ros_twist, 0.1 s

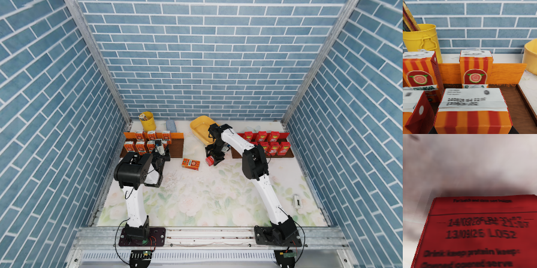R 406 -19 15, -20 28 -94, -84 -54 2, 72. L 458 272 78, 98 0 -18, 0 -100 1, 47. Camera -116 51 890, 64 -1 -77, 0 -100 1

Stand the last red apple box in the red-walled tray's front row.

right_twist: {linear: {x: 0.004, y: 0.002, z: -0.002}, angular: {x: 0.00, y: 0.00, z: 0.00}}
right_gripper: {position: 0.063}
left_twist: {linear: {x: 0.000, y: 0.000, z: 0.000}, angular: {x: 0.00, y: 0.00, z: 0.00}}
left_gripper: {position: 0.043}
